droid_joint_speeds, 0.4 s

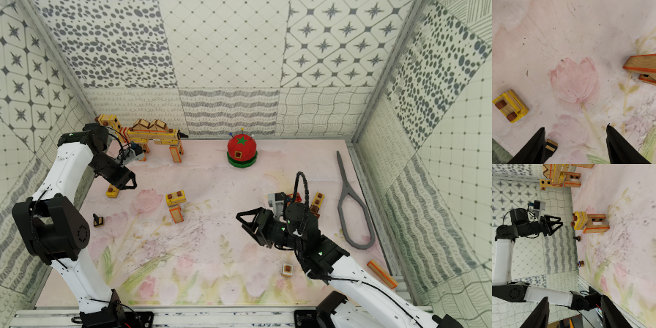R joints 37 50 31 2 -25 78, 219 -60 216, 44 85 -29, -8 -29 -95, 50. L joints 9 110 105 -75 12 45, 403 338 151, 17 -18 -97, -60 -80 4, 59. Camera -107 -68 869, 63 0 -77, -1 -100 0

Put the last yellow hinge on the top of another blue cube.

[0.00, 0.00, 0.00, 0.00, 0.00, 0.00, 0.46, 0.18, 0.17, 0.11, 0.12, -0.05, -0.25, 0.35]
